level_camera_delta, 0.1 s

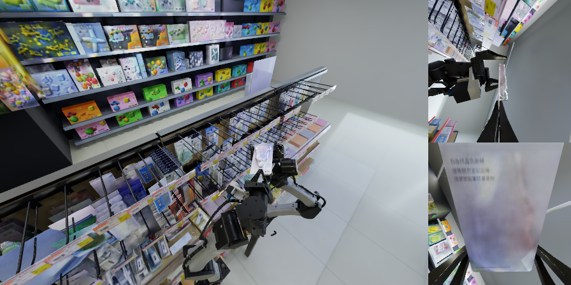R 194 408 469, -48 -87 -10, 85 -43 -32, 92. L 163 435 351, 28 -11 95, -45 -89 2, 2. Camera 1082, 0 64 77, 100 0 0

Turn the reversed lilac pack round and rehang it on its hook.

R509535496503498496501 L496500501505498517498
